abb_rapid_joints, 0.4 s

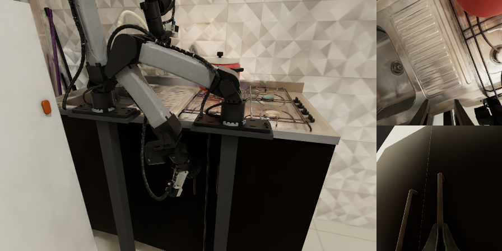R joints 92 161 36 19 30 -61, 79 -79 229, 51 -22 -83, 39 92 0, 8. L joints -18 81 68 -59 0 5, 291 108 628, 30 -9 -95, -38 -92 -3, 33. Camera -536 -221 703, 89 24 -40, 26 -97 0
T_ROB_R: MoveAbsJ [92.1,161.4,36.1,19.4,30.2,-60.7], vmax, fine, tool0;
T_ROB_R: g_MoveTo 7.8;
T_ROB_L: MoveAbsJ [-17.5,80.9,68.3,-59.3,0.2,5.4], vmax, fine, tool0;
T_ROB_L: g_MoveTo 32.9;

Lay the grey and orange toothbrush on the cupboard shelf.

T_ROB_R: MoveAbsJ [80.7,161.2,34.6,27.0,30.7,-71.4], vmax, fine, tool0;
T_ROB_R: g_MoveTo 5.0;
T_ROB_L: MoveAbsJ [-15.1,82.7,72.4,-58.7,0.1,-0.1], vmax, fine, tool0;
T_ROB_L: g_MoveTo 33.0;
